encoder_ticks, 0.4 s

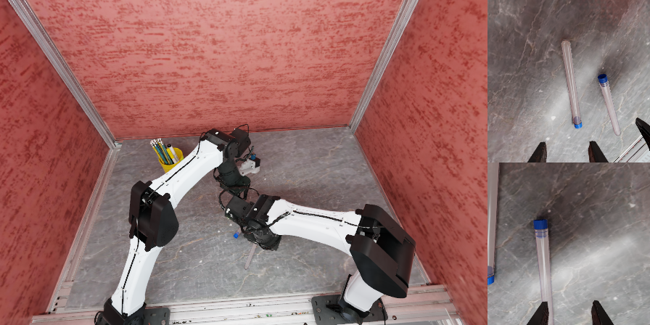R joints 54 97 65 -58 10 81, 198 -85 77, 16 -10 -98, -46 -89 2, 35. L joints -37 134 129 -84 16 9, 330 -14 125, -16 -23 -96, -71 -65 27, 34. Camera -72 -15 816, 62 -3 -79, -6 -100 -2
2661,3151,2791,1390,2157,2970,35,1625,3569,3516,1095,2225,2151,34

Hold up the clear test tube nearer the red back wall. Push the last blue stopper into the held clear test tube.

2670,3099,2763,1372,2155,2973,36,1625,3569,3516,1095,2225,2151,35
